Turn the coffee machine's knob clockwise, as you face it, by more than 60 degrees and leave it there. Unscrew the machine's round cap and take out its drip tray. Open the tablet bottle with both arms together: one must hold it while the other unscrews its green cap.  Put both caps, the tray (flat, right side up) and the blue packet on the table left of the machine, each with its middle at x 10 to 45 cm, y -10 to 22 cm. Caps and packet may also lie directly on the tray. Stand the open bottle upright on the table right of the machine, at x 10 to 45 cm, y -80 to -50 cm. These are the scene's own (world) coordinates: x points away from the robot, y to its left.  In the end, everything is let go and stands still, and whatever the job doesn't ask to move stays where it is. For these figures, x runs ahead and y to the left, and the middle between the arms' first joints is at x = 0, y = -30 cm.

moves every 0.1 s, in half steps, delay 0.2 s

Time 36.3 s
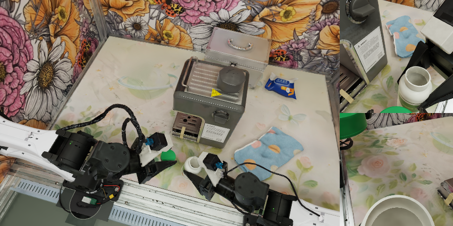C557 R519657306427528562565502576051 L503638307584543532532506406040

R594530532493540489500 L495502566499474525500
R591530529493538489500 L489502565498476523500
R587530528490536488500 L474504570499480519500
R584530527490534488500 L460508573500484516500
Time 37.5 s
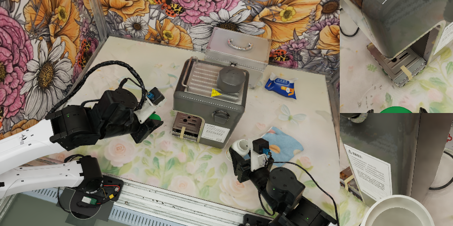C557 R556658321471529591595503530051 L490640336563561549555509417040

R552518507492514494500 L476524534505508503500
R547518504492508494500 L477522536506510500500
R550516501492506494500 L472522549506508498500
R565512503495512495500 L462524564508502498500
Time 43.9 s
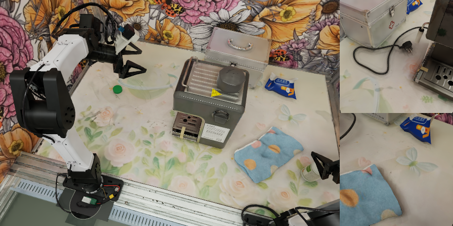C557 R624657319481547586596491526096 L479634391589544516519498402096

R507502579483478505500 L542448455494518500500
R503504555485484506500 L530464465494512500500
R505508555485484506500 L530470465492512500500
R506512559485484506500 L532470466490514501500
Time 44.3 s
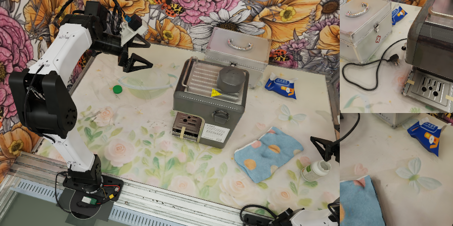C557 R627656334471554579591490540096 L487622385590542507508500400096

R506514573485480504500 L542458464492518500500
R498514552485484506500 L534470472492514500500
R497516549485486506500 L535486470490514501500
R498518552485484506500 L539490468488516503500
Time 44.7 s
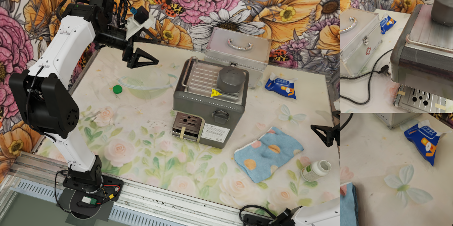C557 R631657347467558574587487548096 L493614380591541500500501400096

R500522568485482504500 L549482468490518503500
R495522551485484506500 L539486475490514503500
R490524548485484504500 L540494472491514505500
R491522550484484502500 L546500473491516505500
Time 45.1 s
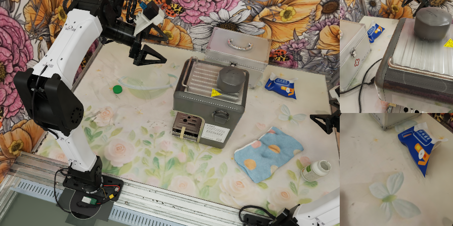C557 R635659359464561570583486555096 L500608375591541492491501400096

R493526564484482500500 L558498469491520505500
R486526547485484504500 L546504477491514505500
R485530544483486505500 L544510480491512507500
R485530544482486503500 L546514479491512507500
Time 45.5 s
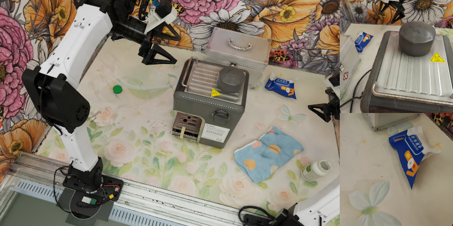C557 R637660371463565566578482560096 L509605371590540483480501402096

R485530552484486502500 L554514479493514506500
R480530539485486504500 L545516483493512506500
R478532525483488505500 L537520490494508508500
R480532516483490507500 L531522493494506508500
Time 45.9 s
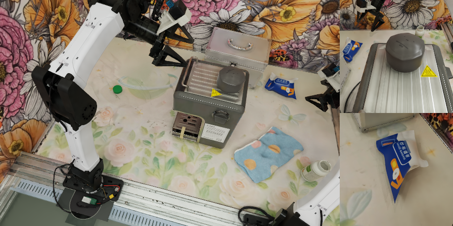C557 R639662381463568563573480565096 L517604366588540475472502404096

R481530514485490506500 L529524494494504508500
R475530509486492508500 L528524496494504508500
R476530504486492508500 L523524502496502507500
R475528501486492508500 L520524505496500507500
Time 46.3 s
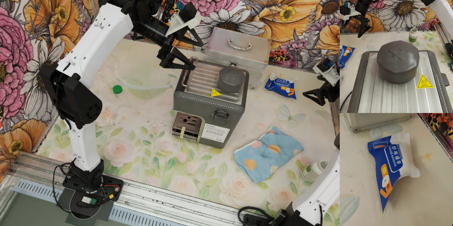C557 R639663387463570561571479567096 L521605363587540470467501406096

R477526500486492508500 L518524505496500507500
R477526498486494508500 L520524505498500507500
R474528497486494510500 L522526506498502509500
R475528492486494510500 L519524507498500509500
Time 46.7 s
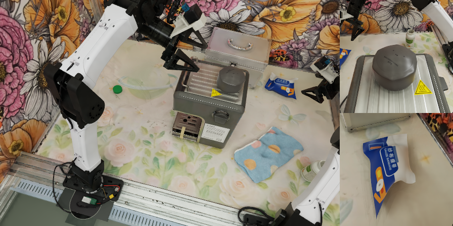C557 R639664389464571560570478568096 L523605362586540468465500406096

R476526490487494512500 L513524509498498509500
R477524486487494512500 L505526509498498509500
R475524486487494512500 L503524512498496509500
R475522484489494511500 L503524512498496509500
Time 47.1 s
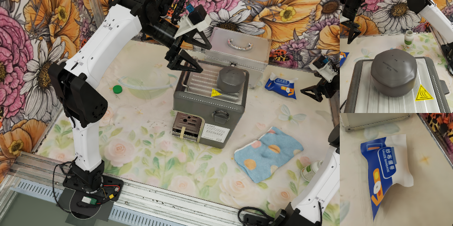C557 R639664391464572560569478569096 L525605362586540467464501407096

R477524484489496511500 L503524512498496509500
R475524484489494511500 L503524512498496509500
R475524484489496511500 L503526512498496509500
R475524484489496511500 L503524510498498509500
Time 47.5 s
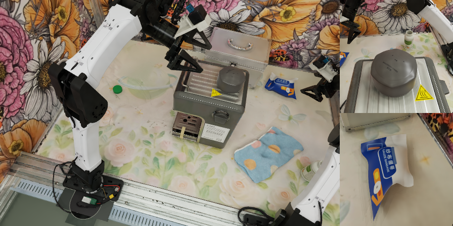C557 R639664391464572559569478569096 L525605362585540467464501407096

R477524484489496511500 L504520507498498507500
R475520486488494510500 L502518506497498505500
R477520486488494510500 L501512504
R477518486491494511500 L501512502
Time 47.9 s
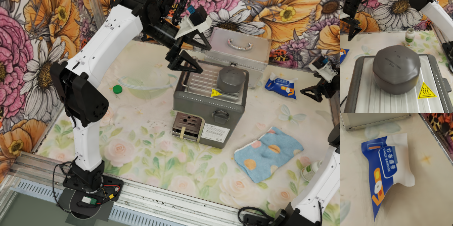C557 R639665390464572559569479569096 L526606363585541467464500407096

R475520486489494511500 L501512502
R475524486489496511500 L501512502
R475522486489496511500 L501510502
R475524486489496511500 L501510502
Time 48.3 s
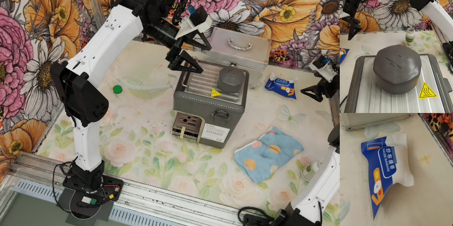C557 R639664390464572559569478569096 L526607363585542468465499406096

R475524486489494511500 L501510502
R475524486489494511500 L501510502
R475524486489494511500 L501510502
R475522486489496511500 L501510502
R475522486489496511500 L500510500
R477520486491496511500 L500510500
R480518487491496511500 L500508500
R480520487491496511500 L500504500
R480518487491496511500
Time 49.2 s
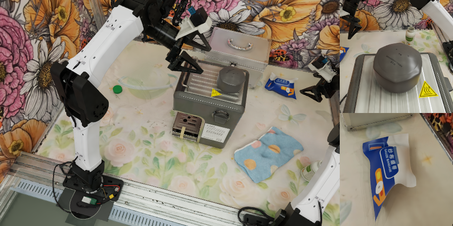C557 R639665390463572558569479569096 L526608363585542468465499406096

R480518487492496510500
R482516486492496510500
R482516488492496508500
R477528498492496510500 L517512495
R471540508492498510500 L532520489
R461560525494498510500 L555528481
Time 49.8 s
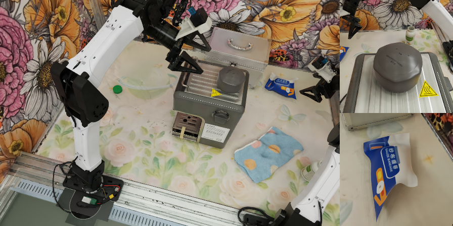C557 R639665390463573558569480569096 L526608363585542468465498406096

R454576537493500512500 L566520478
R458578536493502512500 L561506481509498493500
R461580538492504510500 L558494484510496491500
R464578537492504508500 L555494487510494491500
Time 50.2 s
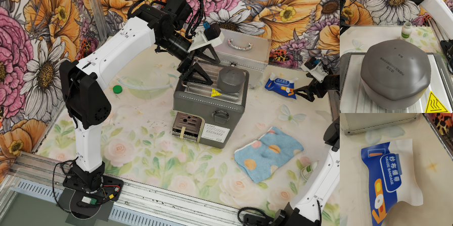C557 R634672396462572558568480570096 L537618358582544463463493408096

R469572538494504508500 L543492492511494493500
R468568534494502508500 L532488495511494493500
R477552523494502508500 L516478504510494491500
R485534514495502505500 L506480507507496494500
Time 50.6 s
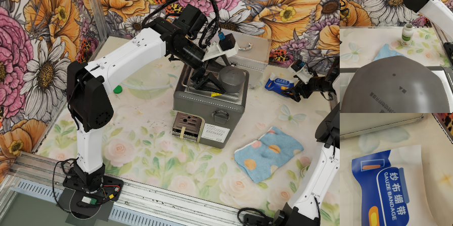C557 R629683403461572557569482570096 L544621355582545465463494407096

R493516506 L499476504507496494500
R494510502 L498474501507498494500
R491510498495502505500 L500474500507498494500
R491512496495502505500 L499476498507500494500
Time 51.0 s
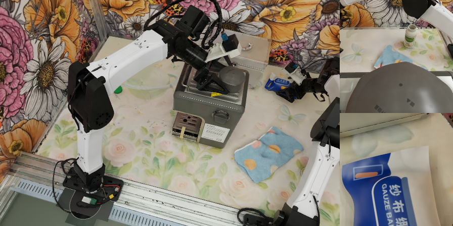C557 R628686405461572558569481570096 L545621356583545466465495407096

R488514495493500506494 L499476498507500494494
R488516493493500506494 L499476498507500494494
R485516492491500507487 L500476500507500494487
R485516492491500507487 L500476500507500494487
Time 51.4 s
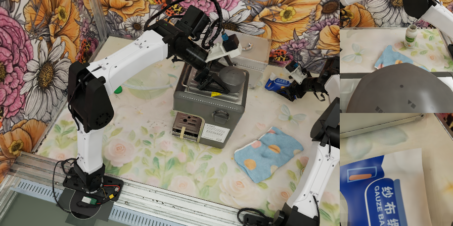C557 R628685406462571559570480569092 L546621356583545466465495407092

R485516492491500507487 L500476500507500494487
R485516492491500507487 L501474502508498492487
R487516491491500507487 L502474506510498491487
R488516493491500507487 L504474507510498491487
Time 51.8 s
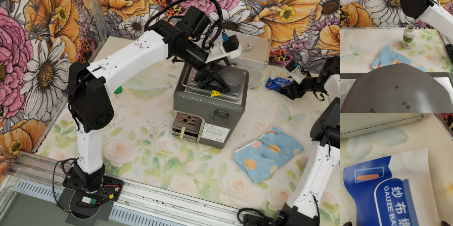C557 R628685406462571559570480569071 L545622355582545465464493407074

R488516493493500506487 L504474507510490491494
R486518494491500507487 L505474509511482493494
R488506487491498507487 L503474512511466493494
R492492479489498505487 L503476512511454493504
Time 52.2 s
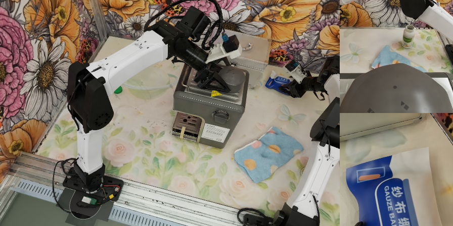C557 R628684407462570560570480568054 L545622355583544467466493406074

R493474467487498506487 L504474513511446495500
R495454458489498505487 L505474517511442495500
R482446441489498505487 L506476521509440495500
R469438424489496505487 L503474520509440495500
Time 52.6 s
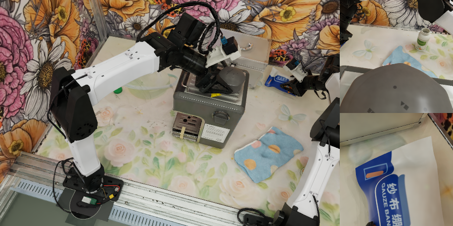C557 R627683406461571559570482569039 L545622355588545483484494401074

R457438410489496505494 L503474518509442495500
R455440411493494504494 L501474520511444493500
R462456430495496504494 L501476520511456493500
R461468434497494503504 L501474520511458493500
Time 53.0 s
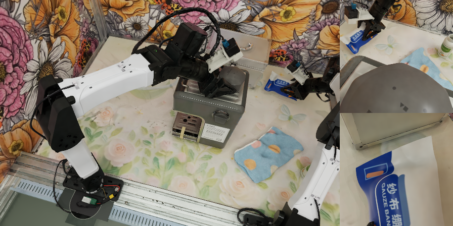C557 R623678396459574553570488571039 L546622355588547508512495401074

R458474431495494504500 L501474520511456493500
R458478431495494505500 L501474518511458493500
R456470429495496504500 L500474521512456490500
R453468428497496503500 L500474521512456492500
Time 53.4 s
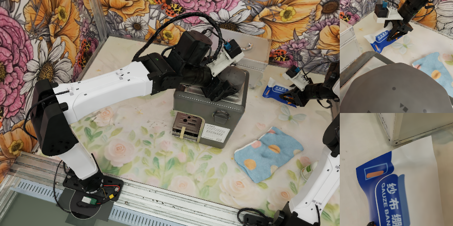C557 R616676383456575549569493572039 L546622355583549527533496406073

R454472432497494503500 L498474521512460492500
R451474428497494505500 L498474523512458492500
R446478426495494505500 L496474524512454492500
R447482429493494506500 L496474524513458494500
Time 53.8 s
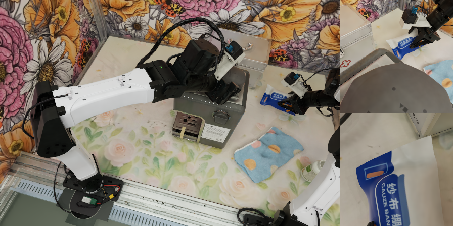C557 R611674375456576547569495573038 L546622355578549540548497412073

R445478428493494506500 L496472524513456494500
R444478424493494506500 L496472524513454496500
R446482426493494506500 L496472524514458498500
R446480424493494506500 L495472526514456498500
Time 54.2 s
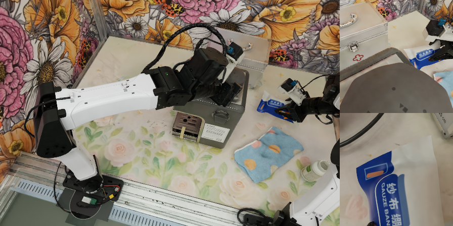C557 R604672363454577544568498574038 L545622355568548556565497424073

R443482420491494507500 L495472526514454498500
R445488422491494507500 L493470527514458498500
R445486420489494507500 L491470527514454498500
R443488414490494509500 L489470528514452498500
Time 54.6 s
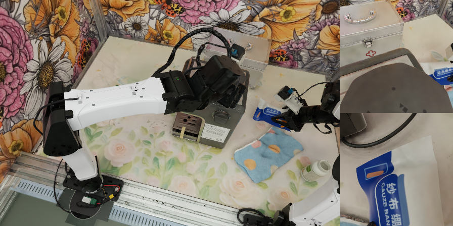C557 R597670354453577543566499575038 L546622355556549567577498437073

R447490419488496510500 L489470528515454500500
R443492414488496510500 L485470529515454500500
R441492413488496510500 L481470530514452498500
R444494416486496510500 L481470528514456498500
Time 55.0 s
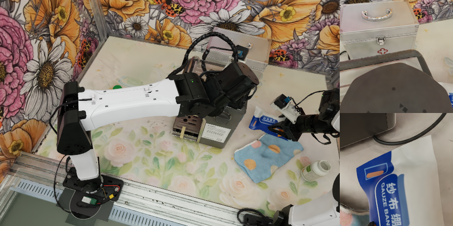C557 R592669345452577541565501576038 L547621355545549575586499449073

R443494412486496510500 L480470526514460498500
R442494410485498512500 L480470526515464500500
R445498414485498512500 L482474526515470500500
R442498410483498513500 L486484523513478503500
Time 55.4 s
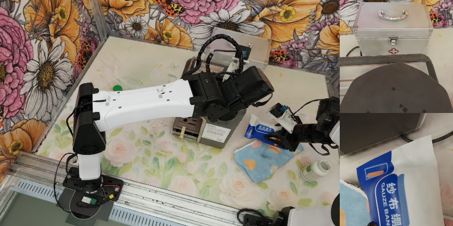C557 R585668334450578539563502577038 L546619355532548582594498465073

R440498409483498513500 L491490521511486503500
R443500412483498513500 L491488521511488503500
R444500412483498513500 L493476521511490503500
R448502417483498515500 L491470521511490503500
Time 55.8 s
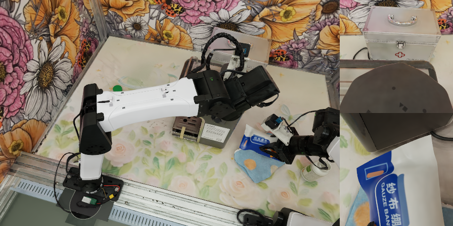C557 R579668325449578537562504578038 L545618355528547584595498469073

R449504421481498515500 L491466521509490504500
R455502427483498515500 L491460521509490504500
R460502436483500515500 L491458521509490504500
R463502442485500514500 L491460521511490501500
